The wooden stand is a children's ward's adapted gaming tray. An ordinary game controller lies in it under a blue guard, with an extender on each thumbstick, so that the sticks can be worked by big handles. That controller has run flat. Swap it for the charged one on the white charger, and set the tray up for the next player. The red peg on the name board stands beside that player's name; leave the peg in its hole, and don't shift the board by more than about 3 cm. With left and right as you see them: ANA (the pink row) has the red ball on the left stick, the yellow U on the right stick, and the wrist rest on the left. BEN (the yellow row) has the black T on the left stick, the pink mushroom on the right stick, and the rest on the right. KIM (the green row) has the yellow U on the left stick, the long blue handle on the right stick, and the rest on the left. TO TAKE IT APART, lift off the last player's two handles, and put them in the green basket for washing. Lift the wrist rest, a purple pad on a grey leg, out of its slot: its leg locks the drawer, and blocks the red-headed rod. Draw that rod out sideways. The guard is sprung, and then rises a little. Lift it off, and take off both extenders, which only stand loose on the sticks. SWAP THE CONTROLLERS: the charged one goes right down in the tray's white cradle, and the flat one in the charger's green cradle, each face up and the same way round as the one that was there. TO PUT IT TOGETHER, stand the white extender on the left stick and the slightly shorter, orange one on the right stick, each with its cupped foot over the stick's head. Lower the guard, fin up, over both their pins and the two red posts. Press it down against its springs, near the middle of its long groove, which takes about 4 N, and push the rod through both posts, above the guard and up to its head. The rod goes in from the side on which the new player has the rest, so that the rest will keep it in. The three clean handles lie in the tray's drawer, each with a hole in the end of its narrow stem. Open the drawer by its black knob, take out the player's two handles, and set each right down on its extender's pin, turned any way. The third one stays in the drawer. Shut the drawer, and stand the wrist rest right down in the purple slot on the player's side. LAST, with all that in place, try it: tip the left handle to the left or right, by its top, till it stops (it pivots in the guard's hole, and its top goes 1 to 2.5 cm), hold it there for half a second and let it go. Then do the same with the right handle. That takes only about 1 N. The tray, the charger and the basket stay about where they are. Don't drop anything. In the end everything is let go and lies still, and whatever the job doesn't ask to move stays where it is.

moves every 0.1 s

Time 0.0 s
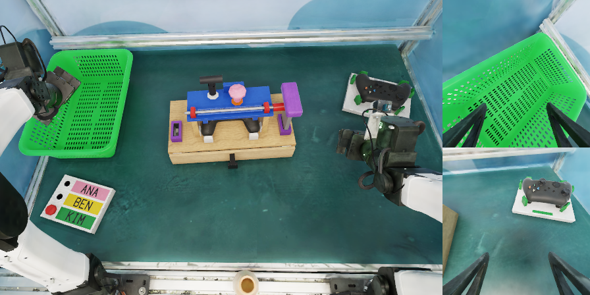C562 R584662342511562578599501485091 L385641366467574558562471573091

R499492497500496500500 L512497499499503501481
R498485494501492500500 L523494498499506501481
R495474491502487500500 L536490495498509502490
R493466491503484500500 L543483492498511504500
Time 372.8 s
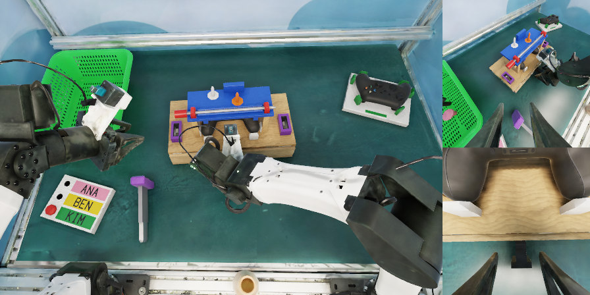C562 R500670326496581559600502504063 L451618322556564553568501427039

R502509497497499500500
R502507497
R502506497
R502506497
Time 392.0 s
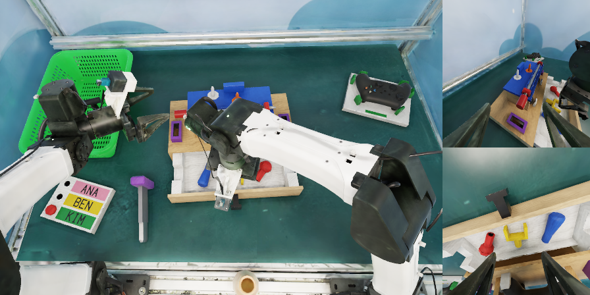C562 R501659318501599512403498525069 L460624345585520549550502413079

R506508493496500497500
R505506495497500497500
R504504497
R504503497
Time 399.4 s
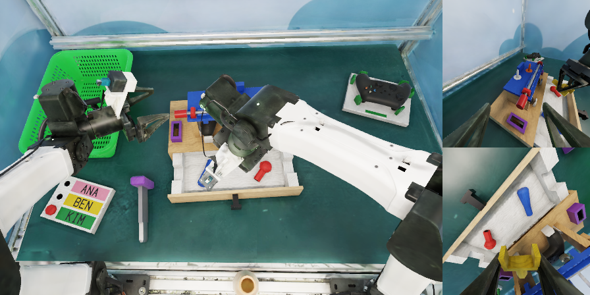C562 R501646324483596523429472565052 L460624345585521549550502413079

R489459515508524525500
R490459514507523526500
R489457515507523527500
R488456516507522527500
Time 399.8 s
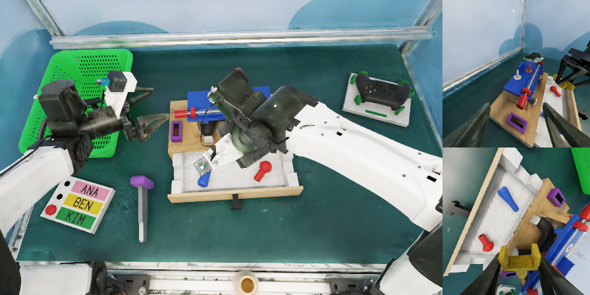C562 R501640326474591531450459576052 L460624345585521549550502413079

R488455516507522528500
R488455516507522528500
R488454517507522529500
R487453519507521530500
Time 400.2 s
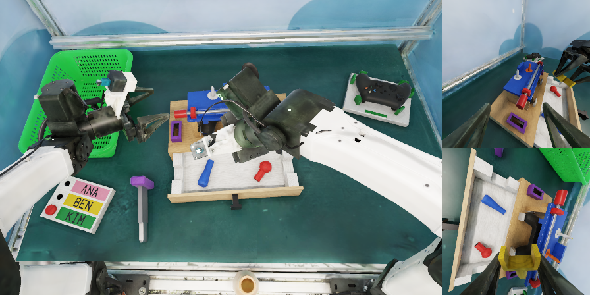C562 R500635329465585540474451583052 L460624345585521549550502413079

R487453522507521531500
R486454525506520532500
R485454526506519533500
R484454527506518533500
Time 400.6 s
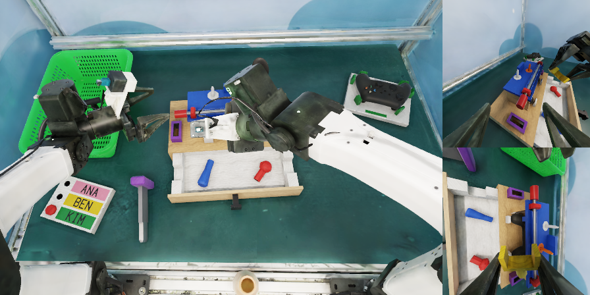C562 R499633334458577548500448585052 L460624345585521549550502413079

R483452527506517534500
R483449528507516535500
R483448529507516535500
R484448528507516536500
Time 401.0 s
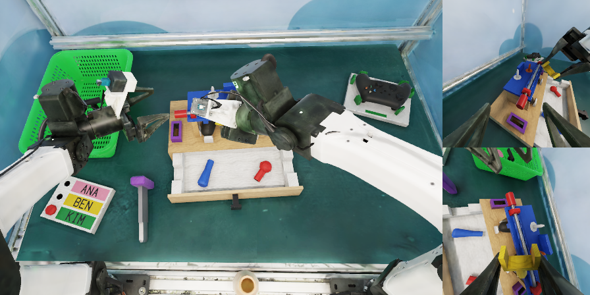C562 R496629341451567555525450583052 L460624345585521549550502413079

R484447528507516536500
R484449528507515536500
R484448529507514537500
R485450530506513537500
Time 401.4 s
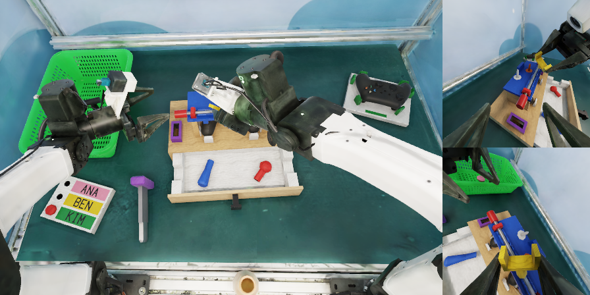C562 R494624347445554564548458577052 L460624345585521549550502413079

R485454530505512537500
R485456530505510537500
R486455528505509537500
R486452527505509537500
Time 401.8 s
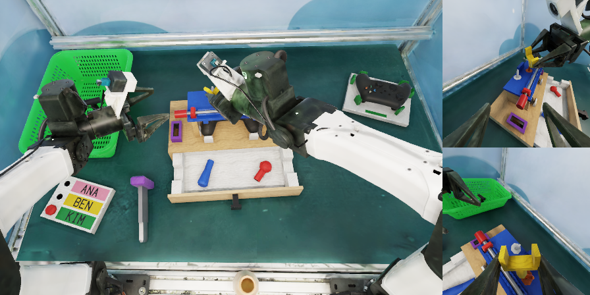C562 R491621355441541570566474571052 L460624345585521549550502413079

R487449527506509538500
R488452525507509537500
R490455524507508536500
R493457518508506529500
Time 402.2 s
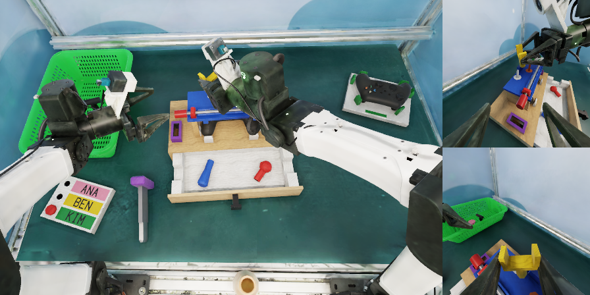C562 R488619361439528574575492565052 L460624345585521549550502413079

R497463512508504522500
R499467507509503517500
R499471505509503514500
R499475505508502512500
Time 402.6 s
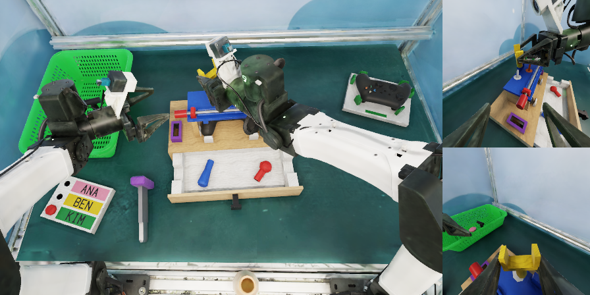C562 R487620362438523575577498564052 L460624345585521549550502413079

R499477505508502511500
R500477505508502511500
R500476504509502511500
R500473505509502510500
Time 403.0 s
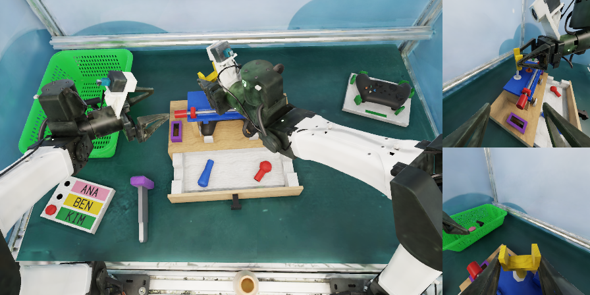C562 R487622363438522576577499563052 L460624345585521549550502413079

R500471505508502510500
R499471504508502509500
R500471504508502509500
R500471504508502509500
R500471504508502509500
R500471504508502509500
R500471504507502509500
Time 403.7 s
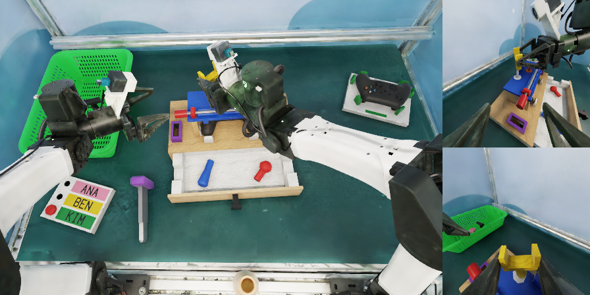C562 R487621363438520576577499563052 L460624345585521549550502413079

R500473504507502508500
R500477503506502507500
R500478503506501506500
R500479502506501506500
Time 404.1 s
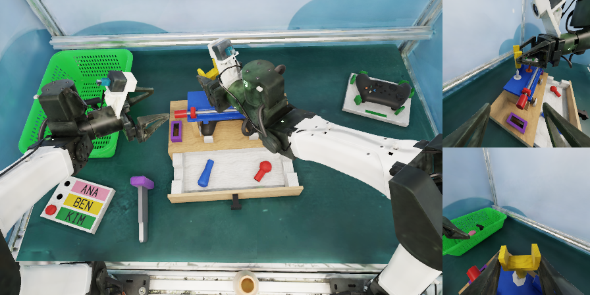C562 R487620363438518577578500563052 L460624345585521549550502413079

R500480502505501506500
R500480502505501506500
R500481502505501505500
R500481502505501505500
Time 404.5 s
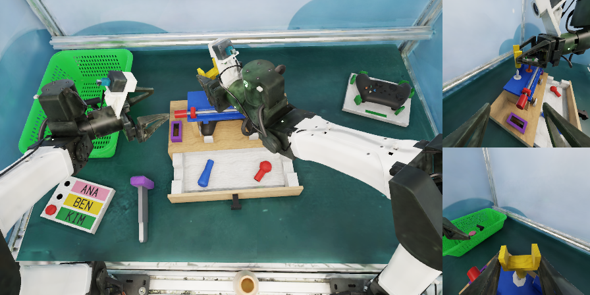C562 R487619363438517577578500563052 L460624345585521549550502413079

R500481502505501505500
R500481502505501505500
R500481502505501505500
R500481502505501505500
R500482502505501504500
R500485501504500503500
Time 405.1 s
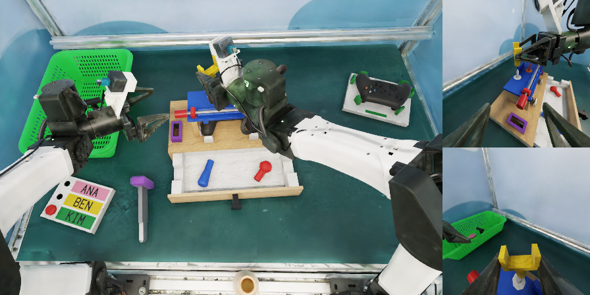C562 R487617364439514578578500562052 L460624345585521549550502413079

R499488501503500503500
R499491500
R500492500
R500493500
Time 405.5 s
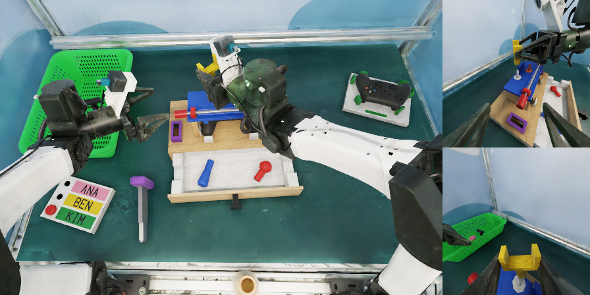C562 R487616364438512578578501562052 L460624345585521549550502413079

R500494500
R500495500
R500495500
R500498499501500502500
R501501498501500503500
R502504498501500504500
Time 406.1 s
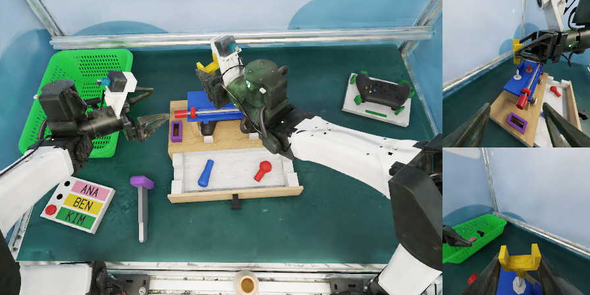C562 R487616364438510578579501562052 L460624345585521549550502413079

R502508497501500505500
R501506498501500504500
R501506499501500504500
R501506499501499505500
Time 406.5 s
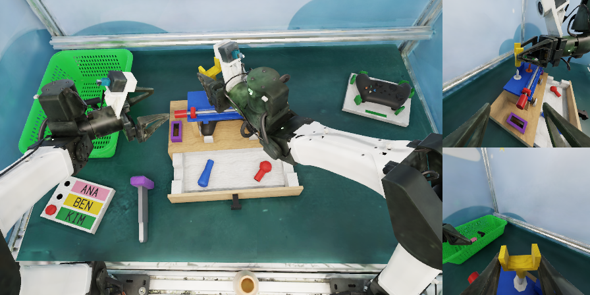C562 R488618363438507578579504562052 L460624345585521549550502413079

R501505499500499504500
R500504499
hold
hold
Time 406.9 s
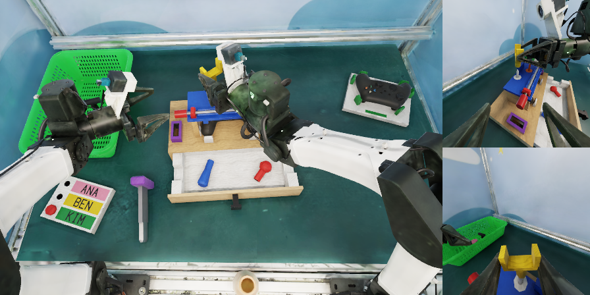C562 R488618363438506579579506561052 L460624345585521549550502413079

R499502499
R499503499
R499503499
R500503499
R499503499
R499503499
R499503499
R499503499
R499503499
R499503499
R499503499
R499502499
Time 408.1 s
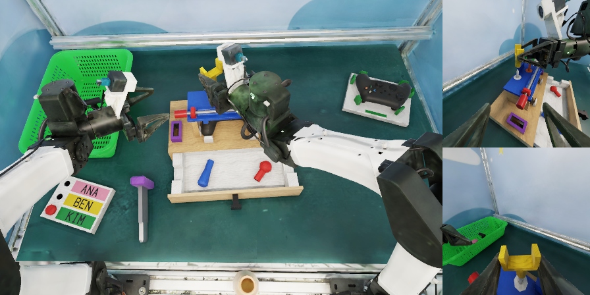C562 R488619363438505578579506562051 L460624345585521549550502413079

hold
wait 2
R500504501
R499506501
R499509501499500499500
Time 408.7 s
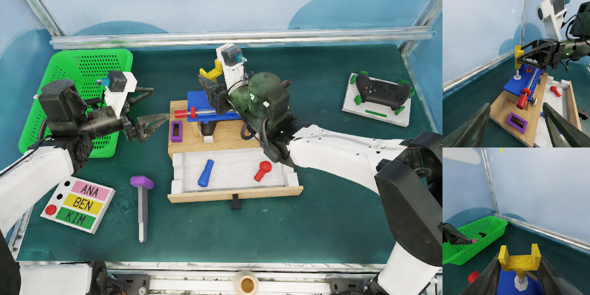C562 R488620363438506578578506562051 L460624345585521549550502413079

R499509501
R499507501499500499500
R499507501499500499500
R499508501499500498500
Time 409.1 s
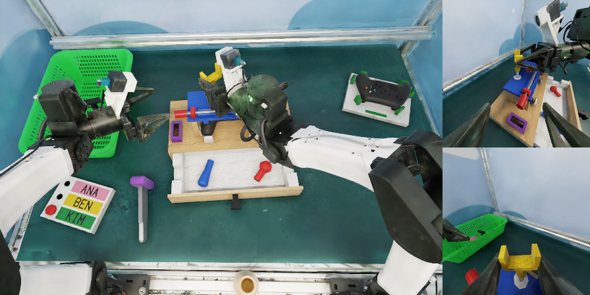C562 R488623363438508578578506562051 L460624345585521549550502413079

R499509502
R499509501499500498500
R499510502
R500511502498501498500
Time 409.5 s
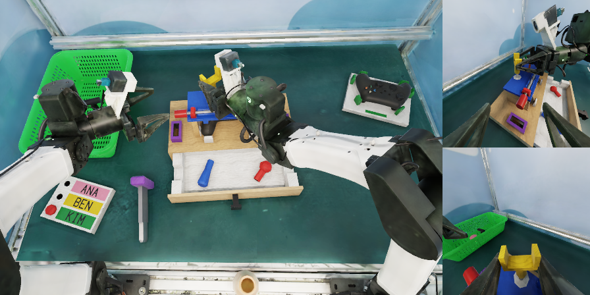C562 R487625364438509578578506562051 L460624345585521549550502413079

R500511502498501498500
R500510501
R500509501
R500509501498501498500
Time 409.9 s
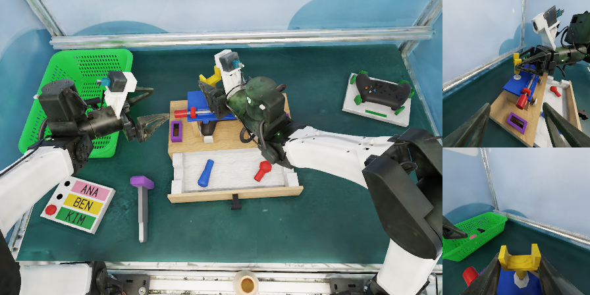C562 R487625364438509578578506562051 L460624345585521549550502413079

R500509501498500498500
R500510501498500498500
R500510501498500498500
R500510501498501498500
R500510501498501498500
R500510501498501498500
R500510501498501498500
R500510501498500498500
R500510501498500498500
R500510501498500497500
R500510501498501497500
R500510501498501497500
R500510501498501498500
R500510501497501497500
R500510501497500497500
R500510501497500497500
R500510501498500497500
R500510501498501497500
R500510501497501497500
R500510501497501497500
R500510501497501497500
R500510501497500497500
R500510501498500497500
R500505500499500499518 L492500499
R500499500500500500518 L483501498
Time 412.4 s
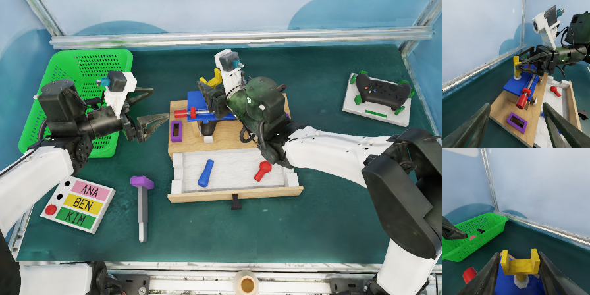C562 R487625364437508578578506562063 L459624345584521549550502414079

R500500500500500500511 L477501496
L476500494
R506496494 L487498494501503500500
R511490487 L496496495502504500500
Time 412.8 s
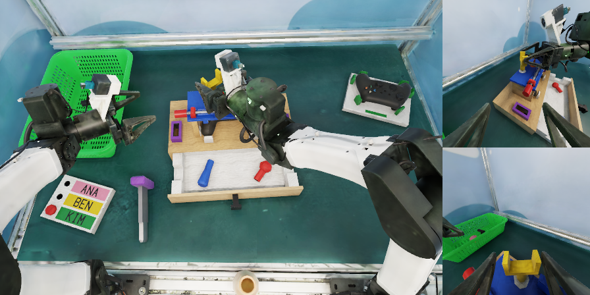C562 R487625363437508578578506562068 L451626345583521551553500415079

R519484477 L501494497503504500500
R525477470 L502494498503503500500
R519474466501497492494 L502494499502503500500
R512475466502495486494 L502494499502503500500
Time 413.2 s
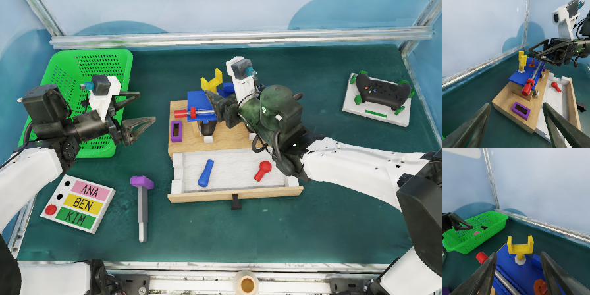C562 R493621355437510577578505563064 L451626345584521551552500414079

R505485468502493479488 L501494499502503500500
R503499468501492473488 L501493499503503500500
R500508467500491470488 L501493500503502500500
R498509466500491469492 L501493500503502500500
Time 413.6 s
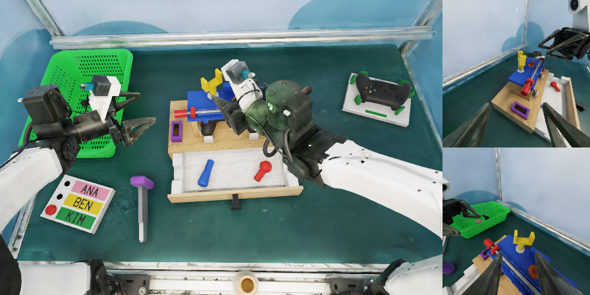C562 R495620347436523573573488567048 L451626344584521550551500414079

R498505468501490470495 L501493500503502500500
R498499471503489471500 L501493500503502500500
R498498474504488472500 L501493500503502500500
R499500475504488472500 L501493500503502500500
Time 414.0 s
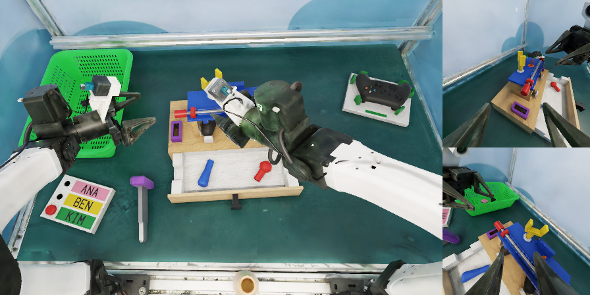C562 R493624340436540566559470575045 L451626344584521550551500414079

R498504475504487473500 L501494500502502501500
R498505476504486473500 L500494501
R498506477503485473500 L500495501
R498508478503485473500
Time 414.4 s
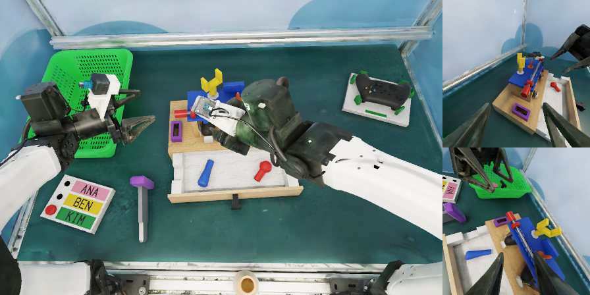C562 R492625334438553558539457581045 L452625344585520549550502413079

R497513478503485473500
R498520478502484471500
R499522477501484471500
R499519478501483472500
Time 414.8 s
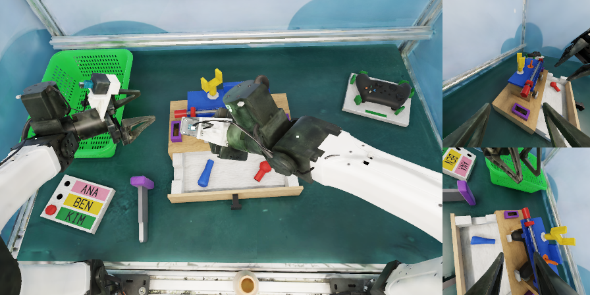C562 R489630329444566550516449585045 L452625344585521549550502413079

R500517477501482473500
R501517477501481474500
R502519476500480474500
R502519476500479474500
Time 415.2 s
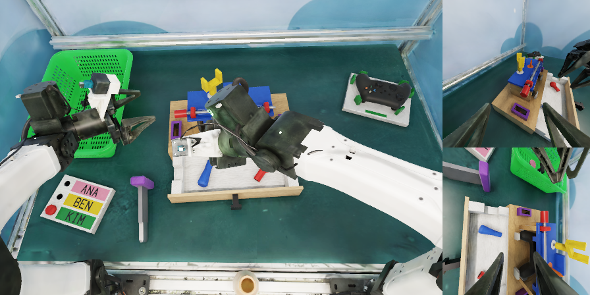C562 R487635325451577542490448584045 L452625344585521549549501413079

R502518475499479475500
R503518474499479475500
R504518474499478475500
R505518474498478475500
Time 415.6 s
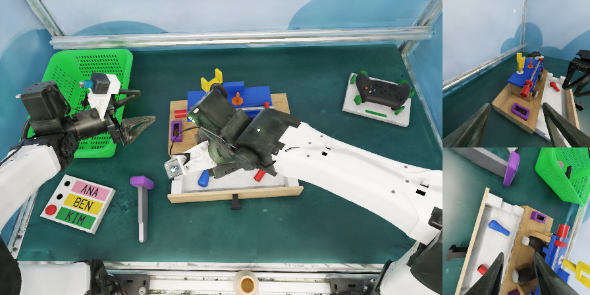C562 R485640320459585533464452580045 L452625344585521549549502413079

R506518474498478475500
R507518474498478474500
R508519476498477474500
R509519479497476474500
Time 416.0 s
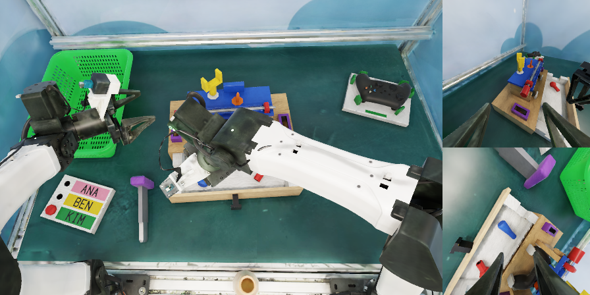C562 R482645316469592525441461571045 L452625344585521549549502413079

R510520483496476475500
R511520486495476475500
R512520488495475475500
R513519489494476476500
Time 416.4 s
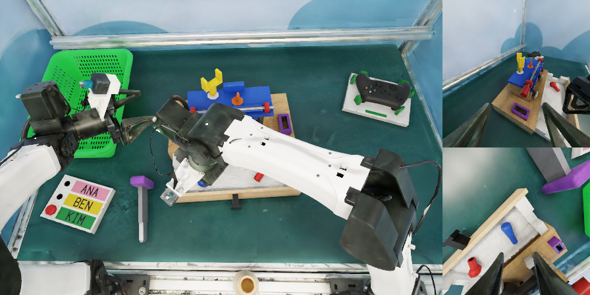C562 R479652317480597517422474557045 L452625344585521549549502413079

R515514488494481480500
R516511487494483481500
R516509486495484483500
R514508487495485483500
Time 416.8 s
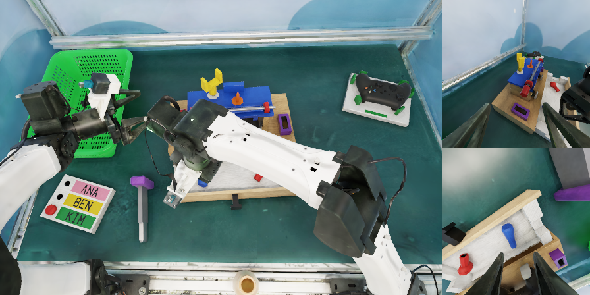C562 R478655318488598513413483546045 L452625344585521549549502413079

R515509486495485483500
R516507485495489485500
R517507484495489485500
R517506485494488485500
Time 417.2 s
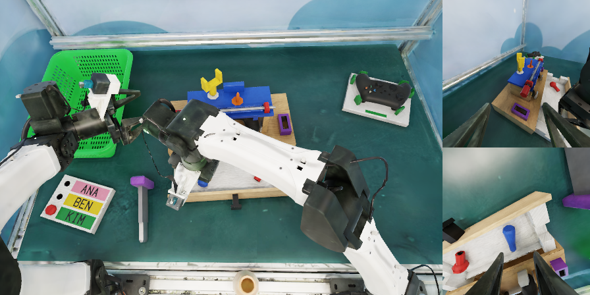C562 R478658318492599511408489539045 L452625344585521549549502413079

R515505487495489486500
R517504486495491486500
R519502485495494487500
R518500485496495489500
